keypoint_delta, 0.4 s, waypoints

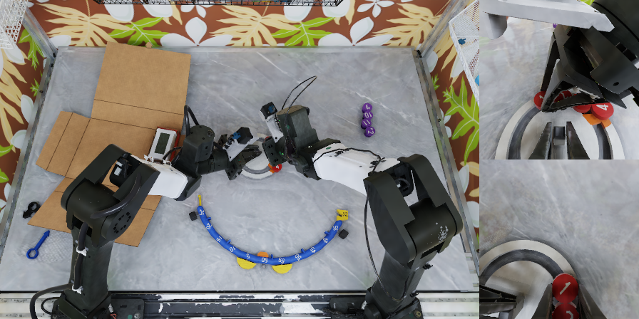R 88 827 424, -32 78 53, 86 0 51, 25. L 45 816 392, 86 35 37, 39 1 -92, 11. Camera 854, 0 91 41, 100 0 0

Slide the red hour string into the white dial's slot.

R505504515487494487436493471 L507500498499498505508499486
